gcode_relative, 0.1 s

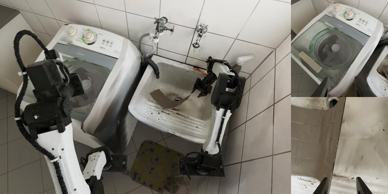R 419 -257 271, -14 31 -94, -46 -86 -22, 42. L 227 309 675, 75 28 -59, 34 -94 -1, 39. Camera -82 22 1140, 47 3 -88, 4 -100 -1

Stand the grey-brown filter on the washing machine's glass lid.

T1 G91 G1 X0.3 Y0.4 Z-2.5 A0.7 B0.7 C-1.6 S42.9
T2 G91 G1 X0.0 Y0.0 Z0.0 A0.0 B0.0 C0.0 S40.5
